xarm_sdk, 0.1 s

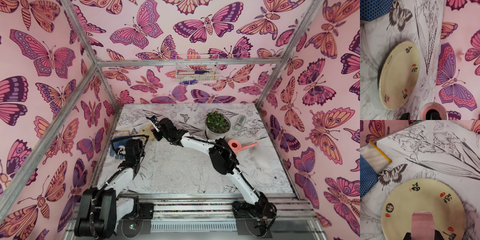R 433 230 117, 56 68 -48, 77 -64 0, 18. L 345 315 117, 87 14 -47, 46 8 89, 17. Camera -117 60 895, 63 0 -78, -1 -100 -1
right.set_servo_cartesian([433.0, 229.6, 116.8, -179.8, -61.3, 50.4])
right.set_gripper_position(163)
left.set_servo_cartesian([345.1, 315.4, 117.4, 117.7, 0.2, 99.3])
left.set_gripper_position(158)

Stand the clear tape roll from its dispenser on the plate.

right.set_servo_cartesian([432.9, 229.6, 116.8, -179.9, -61.4, 50.4])
right.set_gripper_position(0)
left.set_servo_cartesian([345.1, 314.9, 118.0, 117.4, 0.2, 99.3])
left.set_gripper_position(163)
